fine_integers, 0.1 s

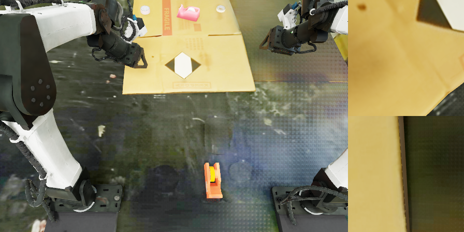R 497 -265 110, 49 24 -84, 0 -96 -27, 48. L 417 191 103, 24 -44 -86, -51 -81 27, 48. Camera -38 75 596, 46 -1 -89, 1 -100 2
49656,-26544,11033,-27788,943,-7224,4796,41748,19086,10315,26268,-6662,5021,4802

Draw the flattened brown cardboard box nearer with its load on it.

54078,-24129,9367,-26778,979,-7802,4502,48583,22930,10867,26700,-282,7316,4552
